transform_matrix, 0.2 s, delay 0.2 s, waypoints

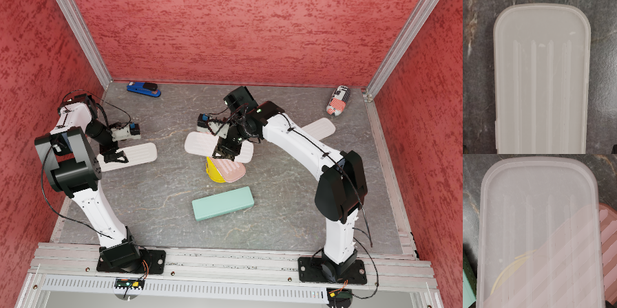R 327 56 169, 8 55 -83, 99 -16 -1, 76. L 364 398 58, 8 -30 -95, -95 -30 1, 94. Camera -139 2 916, 51 1 -86, 4 -100 1
right matrix: 0.136 0.987 0.082 0.327 0.819 -0.159 0.552 0.056 0.558 -0.007 -0.830 0.169; gripper: 0.076
left matrix: 0.290 -0.954 0.081 0.364 -0.904 -0.301 -0.303 0.398 0.314 0.014 -0.949 0.058; gripper: 0.094

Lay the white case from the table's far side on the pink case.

right matrix: 0.155 0.984 0.087 0.326 0.826 -0.178 0.536 0.053 0.543 -0.011 -0.840 0.154; gripper: 0.062
left matrix: 0.288 -0.954 0.085 0.362 -0.907 -0.300 -0.296 0.402 0.308 0.008 -0.951 0.030
